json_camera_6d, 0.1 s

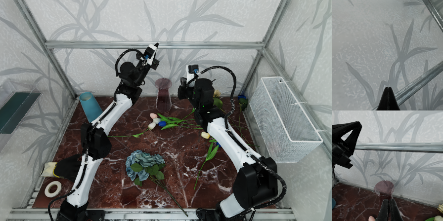R 74 -135 774, -33 -66 68, 94 -19 26, 0. L -43 -287 776, 50 -86 7, 85 51 13, 0. Camera 885, 0 -64 -77
{"right": {"position": [0.074, -0.135, 0.774], "rotation": [0.043, -0.725, -0.687, 0.945, -0.195, 0.264], "gripper": 0.000}, "left": {"position": [-0.043, -0.287, 0.776], "rotation": [0.146, 0.003, -0.989, 0.854, 0.505, 0.127], "gripper": 0.000}}

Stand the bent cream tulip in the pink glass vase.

{"right": {"position": [0.074, -0.135, 0.774], "rotation": [0.042, -0.725, -0.687, 0.945, -0.195, 0.264], "gripper": 0.000}, "left": {"position": [-0.048, -0.268, 0.785], "rotation": [0.178, -0.060, -0.982, 0.835, 0.538, 0.118], "gripper": 0.000}}
